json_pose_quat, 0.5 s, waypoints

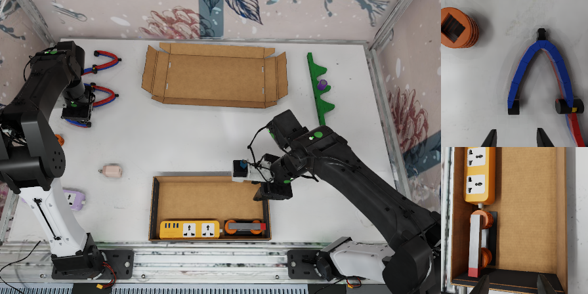R 174 -113 122, -18 45 -87, 98 2 -19, 43. L 408 383 59, -1 21 -98, 100 5 0, 35. Camera -12 -4 847, 38 -2 -92, 0 -100 2
{"right": {"position": [0.174, -0.113, 0.122], "rotation": [0.232, -0.692, -0.677, -0.098], "gripper": 0.043}, "left": {"position": [0.408, 0.383, 0.059], "rotation": [0.077, -0.685, -0.721, -0.070], "gripper": 0.035}}

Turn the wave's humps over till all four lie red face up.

{"right": {"position": [0.217, -0.127, 0.134], "rotation": [0.215, -0.635, -0.718, -0.189]}, "left": {"position": [0.409, 0.383, 0.051], "rotation": [0.076, -0.685, -0.721, -0.070]}}
